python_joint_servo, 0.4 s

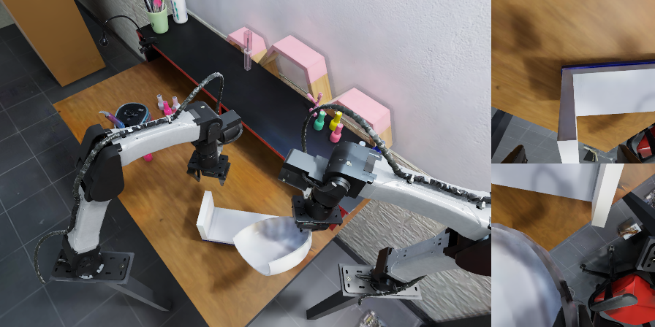R joints 67 82 81 -85 -10 63, 70 -165 312, -13 12 -98, 6 -99 -13, 10. L joints -50 123 108 -80 6 -40, 243 87 209, -14 0 -99, -17 -99 2, 70. Camera -174 -31 965, 54 2 -84, 5 -100 1
right.servo_j([1.164, 1.427, 1.406, -1.490, -0.168, 1.105])
right.gripper.move(0.010)
left.servo_j([-0.867, 2.155, 1.892, -1.400, 0.102, -0.696])
left.gripper.move(0.070)

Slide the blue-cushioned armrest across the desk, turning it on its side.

right.servo_j([1.170, 1.380, 1.398, -1.504, -0.216, 1.123])
right.gripper.move(0.000)
left.servo_j([-0.874, 2.167, 1.905, -1.446, 0.111, -0.706])
